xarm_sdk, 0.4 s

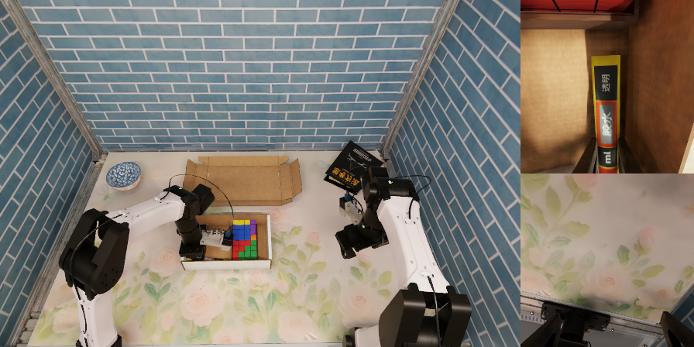R 230 -326 169, -1 0 -100, 34 -94 0, 88. L 272 110 30, -21 -12 -97, -98 0 21, 19. Camera -119 -62 895, 64 -1 -77, -1 -100 0
right.set_servo_cartesian([230.2, -325.8, 169.2, -179.7, 0.5, 19.8])
right.set_gripper_position(825)
left.set_servo_cartesian([272.4, 110.2, 30.1, 167.7, -6.5, -88.3])
left.set_gripper_position(178)

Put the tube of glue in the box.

right.set_servo_cartesian([230.3, -325.9, 169.3, -179.8, 0.4, 19.8])
right.set_gripper_position(815)
left.set_servo_cartesian([274.4, 109.9, 25.3, 167.7, -6.0, -87.8])
left.set_gripper_position(145)
